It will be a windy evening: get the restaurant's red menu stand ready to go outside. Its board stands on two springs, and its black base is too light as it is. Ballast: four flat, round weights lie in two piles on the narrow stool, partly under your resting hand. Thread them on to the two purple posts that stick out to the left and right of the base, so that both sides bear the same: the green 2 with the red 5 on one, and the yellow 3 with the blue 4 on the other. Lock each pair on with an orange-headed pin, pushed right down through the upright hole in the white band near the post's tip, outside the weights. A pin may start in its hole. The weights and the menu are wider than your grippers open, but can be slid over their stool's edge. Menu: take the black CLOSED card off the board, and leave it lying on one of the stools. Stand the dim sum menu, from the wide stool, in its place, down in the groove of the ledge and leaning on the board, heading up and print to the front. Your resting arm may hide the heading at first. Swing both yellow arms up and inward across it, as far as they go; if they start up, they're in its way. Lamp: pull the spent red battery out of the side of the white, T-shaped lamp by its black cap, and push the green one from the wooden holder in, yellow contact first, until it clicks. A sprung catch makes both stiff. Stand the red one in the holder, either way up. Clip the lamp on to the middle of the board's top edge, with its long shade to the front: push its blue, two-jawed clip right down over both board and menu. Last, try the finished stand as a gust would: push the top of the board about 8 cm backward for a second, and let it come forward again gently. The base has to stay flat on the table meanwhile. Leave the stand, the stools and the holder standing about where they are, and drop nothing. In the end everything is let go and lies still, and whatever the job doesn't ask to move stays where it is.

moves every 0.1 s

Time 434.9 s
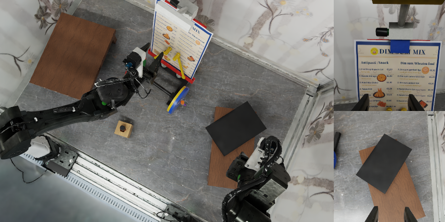C580 R558686249525583550590499457032 L491678333560493579580499439049

L502503500
L502503500
L502503500
L502503500
L502503500
L501503501
L501502501
L501503501
L501502501
L501502501
L501503501
L501503501
L501503501
L500502501
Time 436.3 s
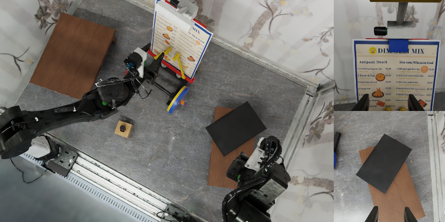C580 R558686249525583550590499457032 L491678333561493579579499439049

hold
hold
hold
hold
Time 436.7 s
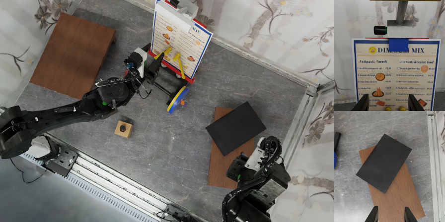C580 R558686249525583550590499457032 L491679333561493579579500439049

hold
hold
hold
hold
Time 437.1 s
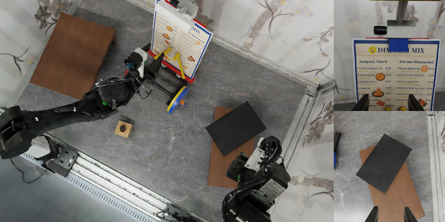C580 R558686249525583550590499457032 L491679333561494579579500439049

hold
hold
hold
hold
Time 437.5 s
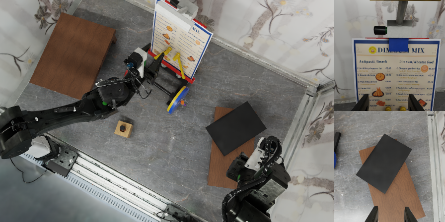C580 R558686249525583550590499457032 L491679333561494579579500439049

done
